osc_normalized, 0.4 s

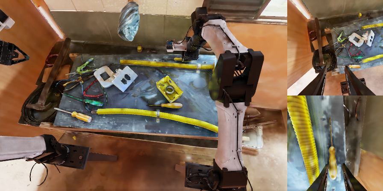R 525 -170 28, 16 21 -96, 99 0 17, 36. L 288 412 260, 44 -8 -89, -17 -99 1, 45. Camera 30 -72 638, 39 11 -91, 14 -99 -6

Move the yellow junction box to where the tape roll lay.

[-0.374, 0.099, 0.232, 0.017, 0.079, -0.409, -0.15, 0.000, 0.000, 0.000, 0.000, 0.000, 0.000, 0.04]
